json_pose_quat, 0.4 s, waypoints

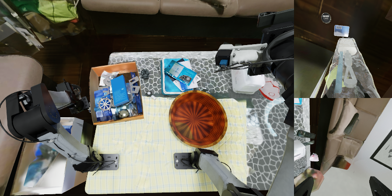R 314 -283 466, 90 -16 -41, 44 29 85, 92. L 299 373 -81, 17 7 -98, 39 -92 0, 30. Camera 54 1 736, 34 -1 -94, -1 -100 1
{"right": {"position": [0.314, -0.283, 0.466], "rotation": [0.472, 0.532, 0.650, 0.267], "gripper": 0.092}, "left": {"position": [0.299, 0.373, -0.081], "rotation": [0.018, -0.975, -0.199, -0.092], "gripper": 0.030}}

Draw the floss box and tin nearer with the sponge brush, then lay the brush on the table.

{"right": {"rotation": [0.473, 0.532, 0.649, 0.268]}, "left": {"position": [0.285, 0.365, -0.067], "rotation": [0.019, -0.974, -0.206, -0.095], "gripper": 0.000}}
